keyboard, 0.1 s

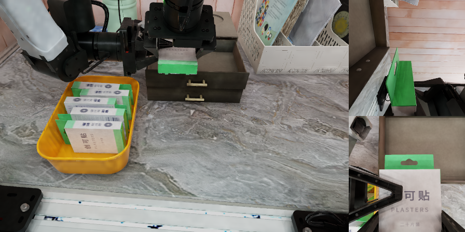R 13 232 424, -3 90 44, 100 2 2, 71. L -6 244 456, 100 1 -1, 1 -100 2, 17. Camera 397, 2 69 73, 100 -3 0

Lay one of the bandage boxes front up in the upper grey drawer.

R> x4 L> d1 r2 s1 x3
